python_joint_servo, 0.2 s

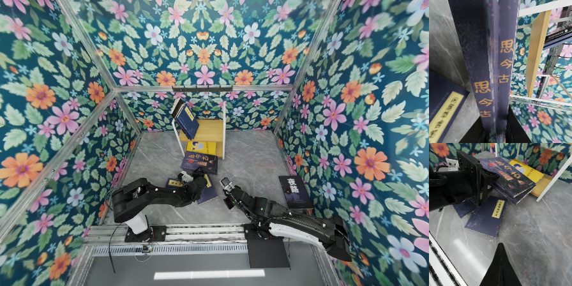R joints 65 41 26 -24 21 15, 163 -107 145, 63 49 -60, 63 -78 3, 0. L joints -61 97 39 33 -53 -107, 309 32 123, 96 -7 -27, 27 -10 96, 21. Camera -120 -48 891, 64 -1 -77, -2 -100 0
right.servo_j([1.126, 0.722, 0.458, -0.423, 0.370, 0.257])
right.gripper.move(0.000)
left.servo_j([-1.063, 1.694, 0.685, 0.574, -0.931, -1.875])
left.gripper.move(0.021)

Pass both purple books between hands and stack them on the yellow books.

right.servo_j([1.082, 0.779, 0.424, -0.456, 0.317, 0.315])
left.servo_j([-1.067, 1.694, 0.703, 0.605, -0.988, -1.897])
left.gripper.move(0.000)
